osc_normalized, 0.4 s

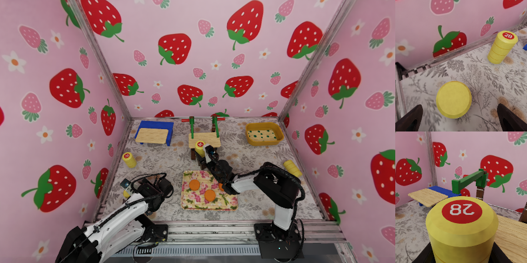R 352 46 173, 85 53 0, 53 -85 1, 56. L 154 372 126, 45 73 -51, 86 -51 3, 94. Camera -116 63 893, 64 0 -77, -1 -100 0

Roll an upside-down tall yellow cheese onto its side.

[0.000, 0.000, 0.000, 0.000, 0.000, 0.000, 0.04, 0.003, -0.002, 0.007, 0.000, 0.000, 0.000, -1.00]
